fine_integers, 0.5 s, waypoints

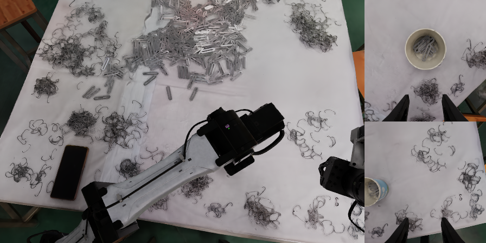R 283 -339 220, 39 -8 -92, -20 -98 0, 45. L 306 -108 168, 15 -18 -97, -79 -61 -1, 45. Camera 151 2 761, 35 4 -93, 14 -99 1
28345,-33900,22007,30221,-3050,6316,4504,30572,-10823,16822,27168,-13344,3219,4502

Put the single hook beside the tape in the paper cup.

28360,-33890,22033,30219,-3047,6335,4462,30462,-10708,18353,27000,-13259,3630,4516
